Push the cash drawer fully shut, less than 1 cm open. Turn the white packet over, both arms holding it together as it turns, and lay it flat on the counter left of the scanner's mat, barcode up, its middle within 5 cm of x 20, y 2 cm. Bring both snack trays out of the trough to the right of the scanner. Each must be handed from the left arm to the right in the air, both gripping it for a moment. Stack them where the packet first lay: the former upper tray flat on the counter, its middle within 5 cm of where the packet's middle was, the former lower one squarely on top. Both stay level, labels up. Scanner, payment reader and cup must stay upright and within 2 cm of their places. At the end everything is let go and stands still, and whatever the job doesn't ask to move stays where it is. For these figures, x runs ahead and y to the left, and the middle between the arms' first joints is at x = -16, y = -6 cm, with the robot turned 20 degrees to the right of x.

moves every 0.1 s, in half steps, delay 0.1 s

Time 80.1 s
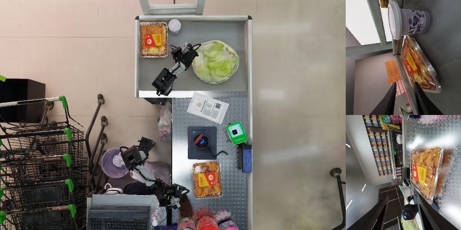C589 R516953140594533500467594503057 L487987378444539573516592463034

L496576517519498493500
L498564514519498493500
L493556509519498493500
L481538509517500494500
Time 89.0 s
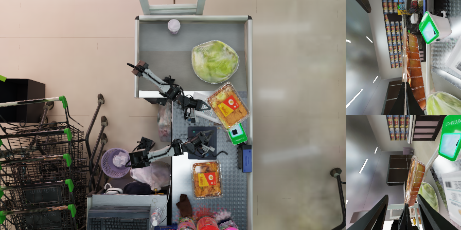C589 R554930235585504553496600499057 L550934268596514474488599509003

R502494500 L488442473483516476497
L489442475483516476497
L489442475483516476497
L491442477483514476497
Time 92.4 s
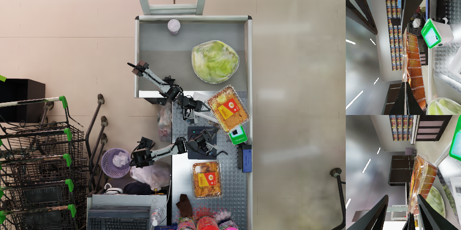C589 R560925238585500553499600501057 L549932265594509468492600505003

R502516500499500506500 L496462499490502485497
R502516500 L498474498492502489497
R502514500 L500484498495502493497
R500514500 L500490498
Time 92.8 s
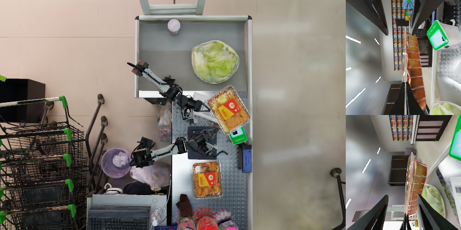C589 R560925238585500553499600501057 L548928264594503467497600502003

R500514500 L500492500
R500514500 L500494500
R500514498 L500492500
R500514498 L500492502
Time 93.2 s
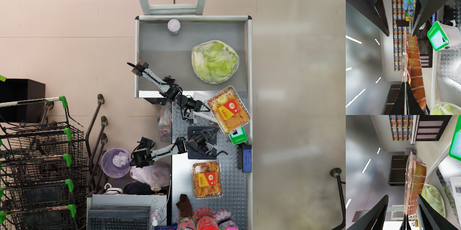C589 R560925238585500553499600501057 L548928264594503466497600502003

R500514500 L500492502
R500514500 L500492502
R500514498 L500492502
R500514498 L500492502
R500514500 L500492502
R500514500 L500494502
R500514500 L500496502
R500514500
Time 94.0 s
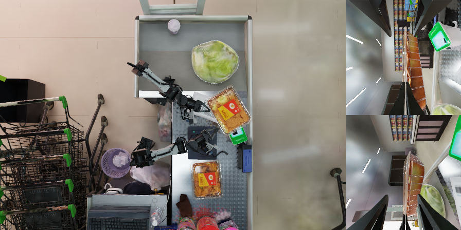C589 R560925238585500553499600501057 L548927264594501466499600500003

R500514498
R500514500
R513514506
R524514513
R531514518
R529514518
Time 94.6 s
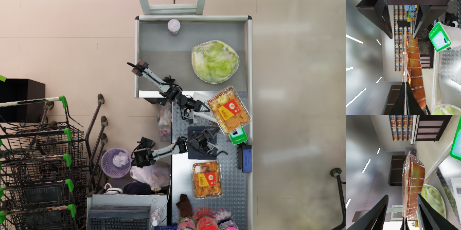C589 R563926240585500553499600501057 L548927264594501466499600501003

R520512511
R515512506499502504500
R508512503499502504500
R504512501497502504500
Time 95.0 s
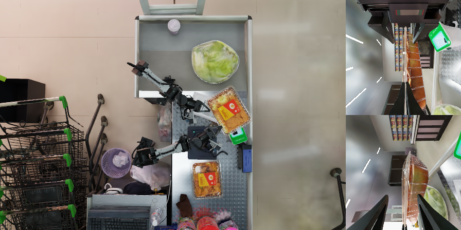C589 R565926242585500553499600501057 L548927264594501466499600501003

R502512500499502504460
R502510500499502504460
R502508500498500502461 L502504498
R502506500498500502481 L501510496
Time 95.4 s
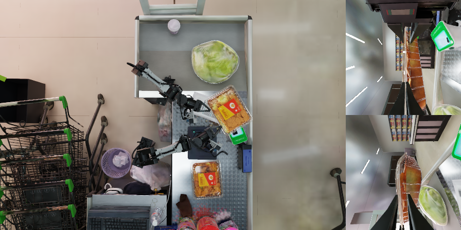C589 R565927242585501552498600501005 L548926265594500467500600501003

R500506500498500502495 L499506494
R500506500 L499504494
R500506500 L499504494
R500506500 L499504494
R500506500 L499504494
R500506500 L499504494
R500506500 L499504494
R502506500 L499504494
R500506500 L499502494
R500506500 L499502494
R500506500 L499504496
R500506500 L499502496
R500506500 L499502496
R500506500 L499502494
R500504500 L499502494
R500504500 L499502496
L499502496
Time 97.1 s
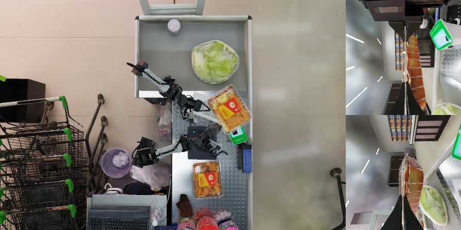C589 R565927242585502552497600500003 L548927265595501467500600501003

L499502496
L499502494
L499502494
L499500496
L499500496
L499500494
L499500494
L499500494
L499500496
L499500496
L499500494
L499500496
R500490500499500496498 L501512494503502506540
R500478500503500494498 L501524494505502509540
R498460500506500487498 L501538494508500515526
R496428499511500478498 L501556496513500520500
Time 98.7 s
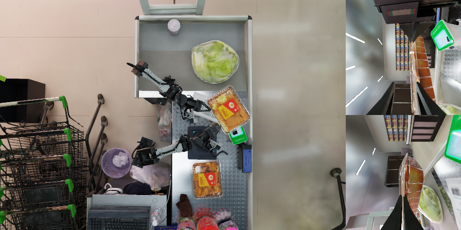C589 R566931242585507552493600497003 L548926265594499467501600500042

R494416499515500474498 L474554518513500520500
R494404499516500470498 L447552539513500518500
R492404459514500470498 L428552562511500521500
R493404416512500470498 L425560573511498523500
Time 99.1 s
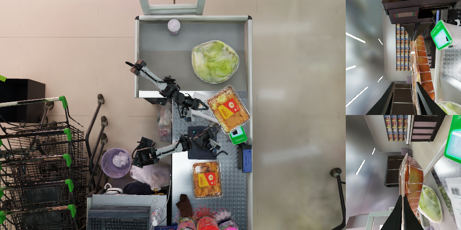C589 R566931242585507552493600497003 L540922270594494466505600497042

R484406379512502470498 L448586567516498532500
R469410357510506472498 L470604565519498540500
R442414356508508471498 L483604551516502542500
R426412369508506469498 L483590537509508539500
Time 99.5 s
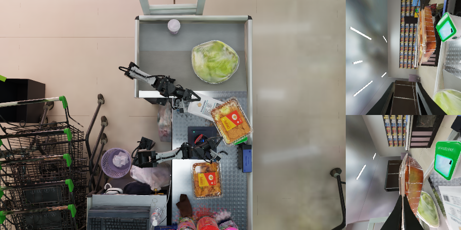C589 R567932218590508543492600498003 L533922285596493473507600498042

R416416370506506467498 L481574509503516534500
R416422366504508467498 L483560492500520530500
R415426364502512467498 L485552480497520527500
R416426366499512466498 L489548481497516527500
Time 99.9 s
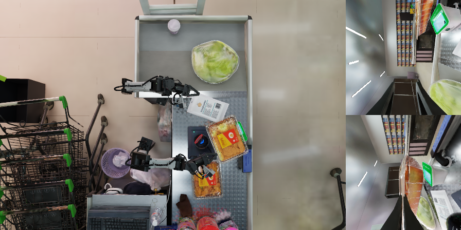C589 R558934192594510532490599501003 L531925288595498470503600500042

R416426372497510464498 L492544489497508525500
R419428374493510465498 L496544497497504525500
R419440380492508467498 L498542502497500525500
R420450388490508471498 L498542502497498523500
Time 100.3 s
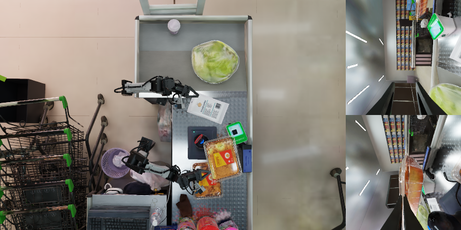C589 R548936165598508517491600503003 L531926286594498465502600500042

R424468397490504473498 L499542504497498523500
R428490403489502477498 L499542504497498523500
R436526416489498481498 L501544506497496525500
R440556427492496487498 L501544506497496525500
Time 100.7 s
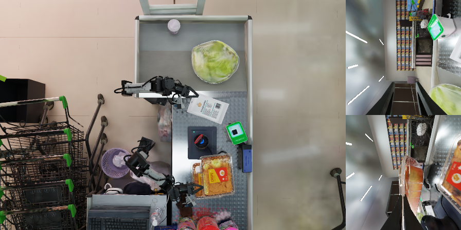C589 R537940143600505507495600504002 L530925286594498465503600500042

R446570445490494487498 L501544506497496525500
R450570454488492487498 L501544508497496525500
R461556477484490486498 L501544506497496525500
R471544494482490484498 L501544506497496525500
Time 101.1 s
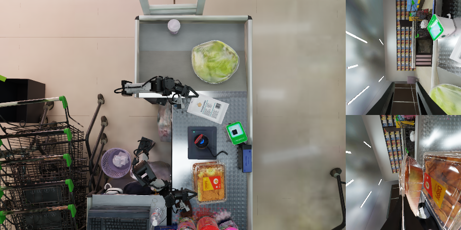C589 R530961130600509503490599509002 L530925286594498465503600500042

R482522513481488482498 L501544506497496525500
R488510518481488482498 L501542508497496525500
R488494518486490484498 L501544508497496525500
R486494518490492487498 L501544506497496525500
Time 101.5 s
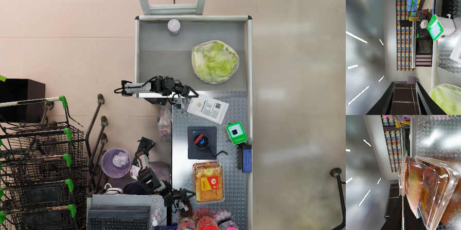C589 R530968130600507505493600504002 L530925286593498465503600500042

R486490516492492489498 L501542506497496525500
R486486516495494491498 L501544506497496525500
R486486516497494492498 L501542508497494525500
R486484516497494492498 L501544508497494525500
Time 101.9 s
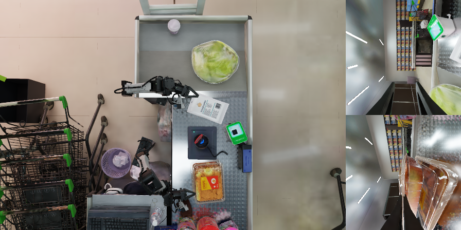C589 R530969130600505506495600502002 L530925286593498465503600500042

R486484514497494492498 L501542508497494525500
R486484514497494492498 L501542508497496525500
R486484514497494492498 L501542508497496525500
R486484514497494492498 L501542508497494525500
R486484514497494492498 L501542506497496525500
R489484512497494492498 L501542508497496523500
R493482509497496492498 L501542508497494523500
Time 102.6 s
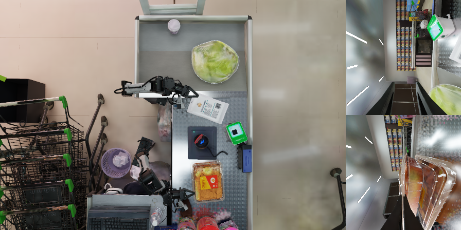C589 R528969131600505507495600502002 L530926286593498464502600500042

R497482504497498494498 L501542506497496523500
R498486502 L501542508497494523500
R498486500 L501542508497494525500
R500486500 L503542508497494525500
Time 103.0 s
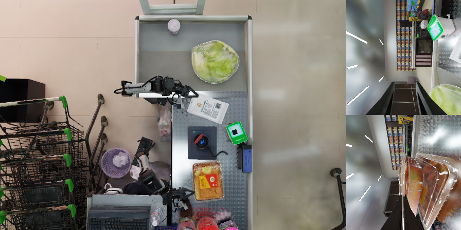C589 R528968132600504508496600502002 L530925285593498464502600500042

R500486500 L501542508497496525500
R500486500 L501542508497494525500
R500486498 L503542508497494525500
R500486498 L503542508497494525500
R500486500 L501542508497494523500
R500486500 L503542510497494525500
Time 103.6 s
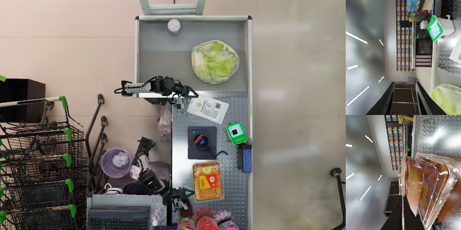C589 R528968132600504508496600503002 L530925285593498464502600500042

R500486500 L503542510497494525500
R500488500 L503542510497494525500
R500486498 L503542510497494525500
R500488498 L503542508497494523500
R500490498 L503540508497494523500
R500490498 L503540508497494523500
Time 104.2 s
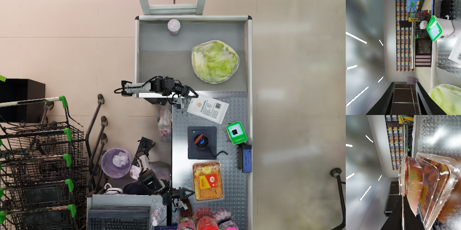C589 R528968132600503508496600502002 L530926285593498464502600500042

R500490498 L503540510497494523500
R500490498 L503540510497494521500
R500490498 L503538510497494521500
R500492500 L503538508497496521500
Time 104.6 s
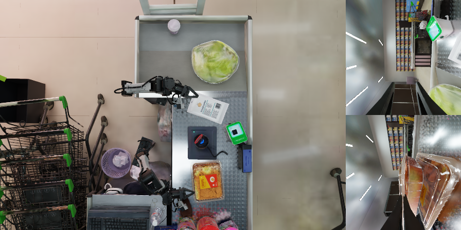C589 R528968132600503508497600502002 L530926285593499464501600500042

R498504498 L503538508497496521500
R498516498500500500498 L503538508497494521500
R498528498503500504498 L503538506497496521500
R498538498503500506498 L503538506497496521500
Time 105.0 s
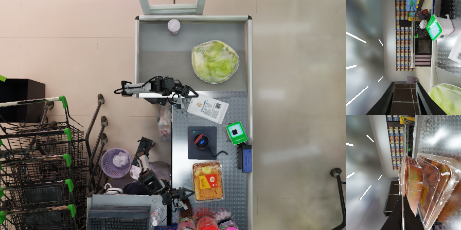C589 R528969132600503508497600502002 L530926286594499465501600500042

R498534498 L503538506497496521500
R500534498501500506498 L503538506497496521500
R500532498503502508498 L503538506497496521500
R500528498503502508498 L503538506497496521500
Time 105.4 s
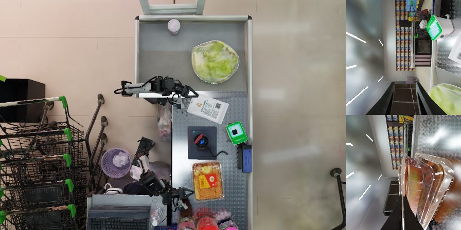C589 R528971132600503509497600500002 L530926286594499465501600500042

R500528498505502507523 L503538506497496521500
R500532498505502507523 L503538506497496521500
R500534498505502507536 L503538506497496521500
R500534498505502507521 L503538506497496521500
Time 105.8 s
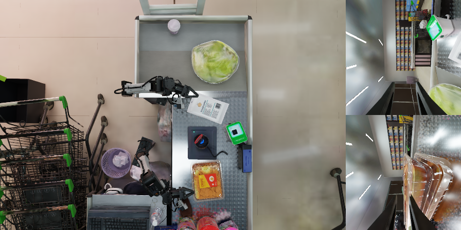C589 R528972132600503509497600501034 L530926286594499465501600500042

R500530498503502508510 L503536506499496520500
R500530498503502508500 L503530506498496516500
R474530503502508512500 L503522506500496512500
R451528509502516518500 L503518506499496510500
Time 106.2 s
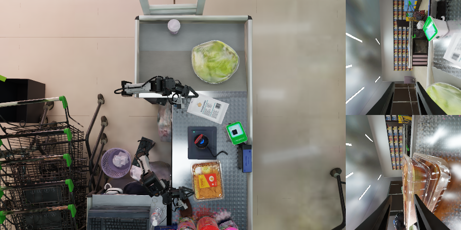C589 R527972132600504509496600501044 L530929286594503465496600499042

R429522513503522522500 L503516504499496508500
R425502510499524522500 L503514504499498508500
R444476505499520522500 L503514504499498508500
R462468505503516526500 L503514504501498508500
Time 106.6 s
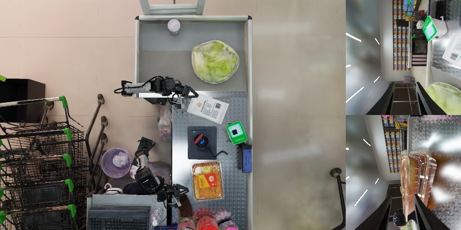C589 R516970135600510500490600500044 L530929286594504465495600499042

R479458509508510527500 L502512502501498508500
R485458512512508531500 L502512502501498508500
R495456509514504532500 L503512504501498506500
R503450508514500532500 L503514504501498508500
